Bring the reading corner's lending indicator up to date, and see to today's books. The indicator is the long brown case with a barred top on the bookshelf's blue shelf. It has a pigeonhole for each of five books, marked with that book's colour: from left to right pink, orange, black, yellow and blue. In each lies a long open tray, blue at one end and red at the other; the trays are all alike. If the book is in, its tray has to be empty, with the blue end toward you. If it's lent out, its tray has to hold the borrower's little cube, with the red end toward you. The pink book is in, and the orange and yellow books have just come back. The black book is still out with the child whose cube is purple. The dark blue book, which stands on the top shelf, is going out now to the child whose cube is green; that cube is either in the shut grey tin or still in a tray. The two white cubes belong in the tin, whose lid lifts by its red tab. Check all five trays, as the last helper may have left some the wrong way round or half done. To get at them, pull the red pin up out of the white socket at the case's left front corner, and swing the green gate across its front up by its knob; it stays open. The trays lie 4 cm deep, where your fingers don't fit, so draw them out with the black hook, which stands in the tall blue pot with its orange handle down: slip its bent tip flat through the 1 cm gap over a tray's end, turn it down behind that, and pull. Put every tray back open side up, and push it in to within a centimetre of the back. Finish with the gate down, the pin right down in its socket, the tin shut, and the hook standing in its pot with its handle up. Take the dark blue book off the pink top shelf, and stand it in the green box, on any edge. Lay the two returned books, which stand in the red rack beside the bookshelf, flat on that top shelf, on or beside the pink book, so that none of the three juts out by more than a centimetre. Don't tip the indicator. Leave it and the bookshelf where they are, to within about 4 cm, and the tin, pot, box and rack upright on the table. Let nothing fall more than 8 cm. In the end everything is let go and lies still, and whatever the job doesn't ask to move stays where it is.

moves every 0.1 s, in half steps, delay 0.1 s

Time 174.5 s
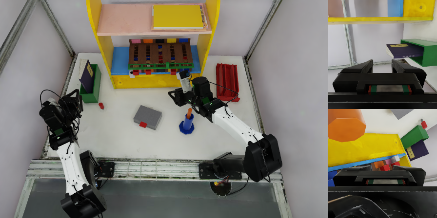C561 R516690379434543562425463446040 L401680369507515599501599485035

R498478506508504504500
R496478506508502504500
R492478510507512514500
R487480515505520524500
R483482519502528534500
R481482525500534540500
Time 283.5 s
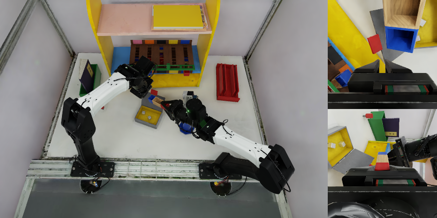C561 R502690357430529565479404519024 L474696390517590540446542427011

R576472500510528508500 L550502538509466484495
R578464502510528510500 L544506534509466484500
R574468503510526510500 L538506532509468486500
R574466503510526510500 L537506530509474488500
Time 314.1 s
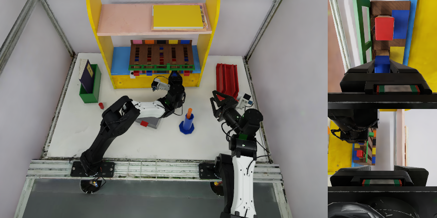C561 R551669355456503590501400503045 L509693411495498600503600502024

R480514511498506498500 L498500506500502500520
R477518517498510500500 L498500504500502500520
R477520523500516500500 L498500504500500500513
R485524529500520500500 L494498504
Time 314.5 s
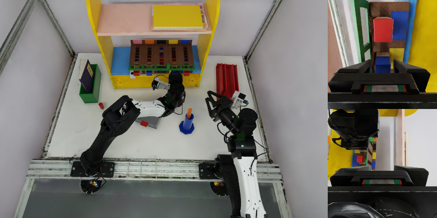C561 R545669355453503588501400503045 L509694413496498600502600502042

R488528535498524500500 L494498504
R488528537498526500500 L494498504
R482528537500526500500 L495496474
R482526537500526502500 L495494444
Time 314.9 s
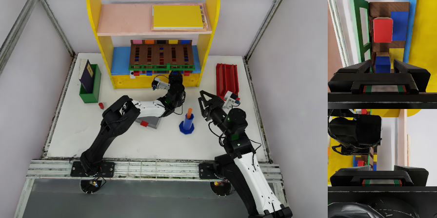C561 R539671357455503589501400504045 L509694413496498600502600502043

R492520534502524502500 L493494438
R486520537502526502500 L477476425502504496513
R472522535504526502500 L458454424506506492512
R454528536504524502500 L431446435506512490507
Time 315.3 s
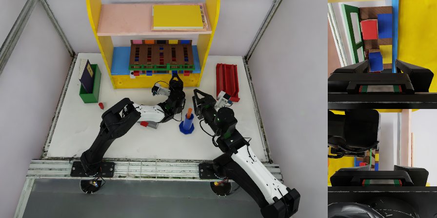C561 R534674360461504592501400504045 L510698406499501600498600499049

R454530540504526502500 L422440454507516488500
R462522540506530504500 L414444466507520488500
R466514536508528508500 L411450474508524490500
R483500525508524510500 L435462481508520490500
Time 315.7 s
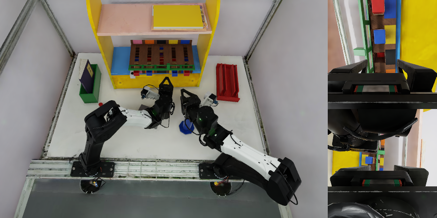C561 R520681366467507594497400507045 L496694397506501600498600499055

R485490525510522510500 L441462479508522492500
R479486525510520510500 L441462473508526492500
R475492523508516508500 L439468473506524494500
R469500521506516508500 L433458473508524492500
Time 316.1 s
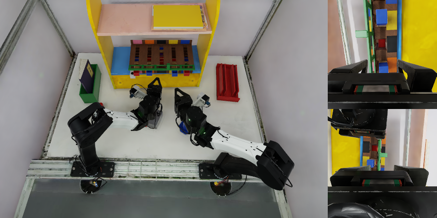C561 R515683369474505596499400505045 L487693395515502599499600499055

R467500524506518508500 L433458471508526492500
R467500522506516506500 L441470471506524494500
R465504524504516506500 L436470469506526494500
R463504524504518506500 L438474467506530496500
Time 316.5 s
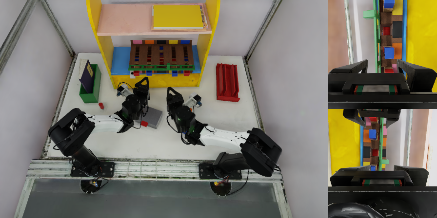C561 R506686372479503598500400503045 L473688393525500597501600500055

R467504522504516506500 L444484467504526498500
R461512522504516504500 L444482465502528500500
R459518524504516504500 L444486463502530500500
R463516522502514502500 L450494466500526502500
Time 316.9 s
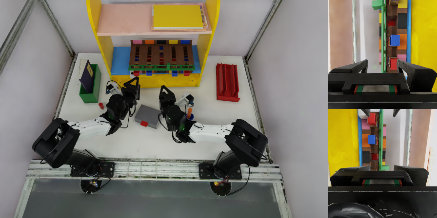C561 R498687375484501599502400502045 L462685391535498594503600501055

R455520524502516502500 L452496462500528502500
R449520526502518502500 L454500460498532502500
R459520522502516500500 L462504466498526502500
R457530522500516498500 L466500464500526502500
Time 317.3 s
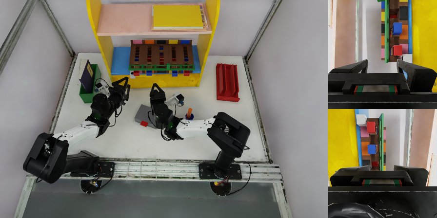C561 R488689379490500599504400500045 L451682389542498591503600501055

R455532524500518498500 L472502461500528502500
R455528524500516498500 L470506465498524502500
R449538522498516496500 L466500464500524502500
R449540524498518494500 L468500461500526502500
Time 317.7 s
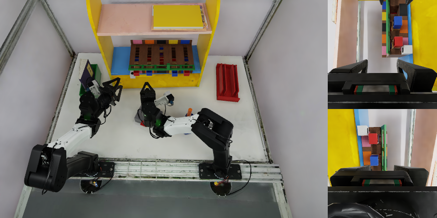C561 R480691383495498600505400499045 L444682387549498587503600500055

R457536522498516494500 L474502465500522500500
R461544530498514492500 L472500461502524500500
R470544535496512490500 L474500461500526500500
R476540535495510488500 L474500465500522500500
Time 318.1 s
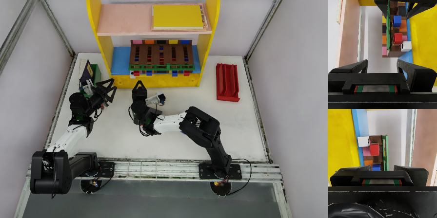C561 R470692387502497600508400497045 L436681385556499583503600499055

R490540539495508486500 L480496465502522500500
R502538538493506484500 L486492467504522502500
R508538544493506484500 L481488471504518502500
R508538540493504484500 L487488475504516502500
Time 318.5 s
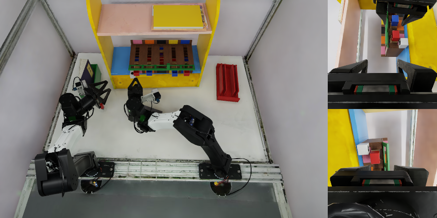C561 R466693391504496600510401496045 L430682383562500579504600497055

R503540530493502484500 L491484478506516502500
R499542520493500484500 L491484482506514502500
R499542516493500484500 L489484484506512502500
R499540518493500484500 L489482484508510502500
